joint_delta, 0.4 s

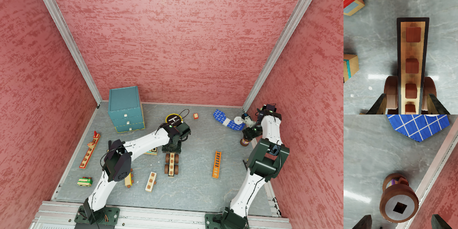R joints -25 126 113 -64 -4 -51, 440 -496 105, 22 -5 -98, 44 -89 14, 71. L joints -49 129 115 -69 -8 -48, 324 -30 81, 16 0 -99, 0 -100 0, 49. Camera -78 -48 896, 63 3 -77, 6 -100 1

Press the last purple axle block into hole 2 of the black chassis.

R500511467540500501499 L501510474541501502501
